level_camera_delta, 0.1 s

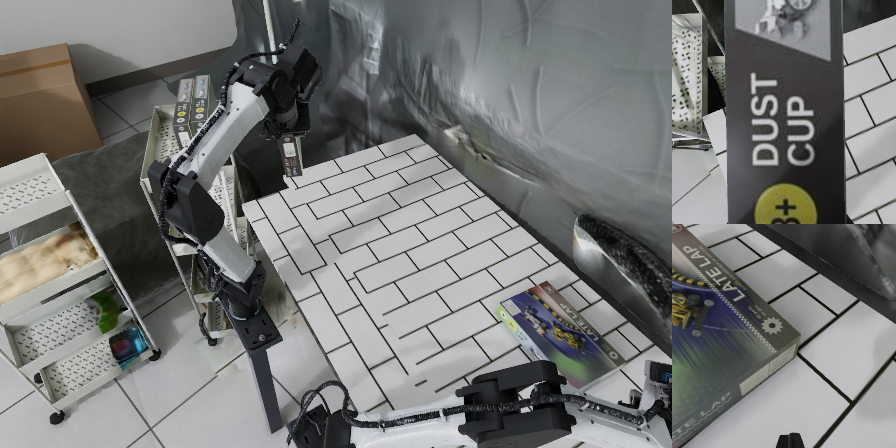R 543 851 378, 28 48 83, 96 -9 -27, 0. L -108 616 870, -3 79 61, 99 -4 10, 34. Camera 930, 0 72 69, 100 0 0

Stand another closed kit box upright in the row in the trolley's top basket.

R500500500500500500500 L436443517512496499493
